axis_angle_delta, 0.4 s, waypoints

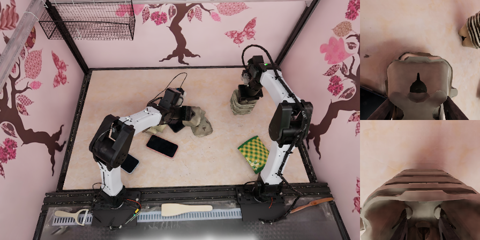R 429 -296 115, 16 3 -99, 3 -100 -2, 37. L 374 -13 82, 34 -59 -73, -35 -81 48, 59. Camera -126 47 917, 49 -2 -87, -4 -100 0

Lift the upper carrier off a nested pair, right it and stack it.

right position: -0.1 0.1 3.2; rotation: 0.23 -0.96 0.13 0.5; gripper: 3.6
left position: -0.2 0.7 2.2; rotation: 0.73 0.62 0.29 0.4; gripper: 5.5
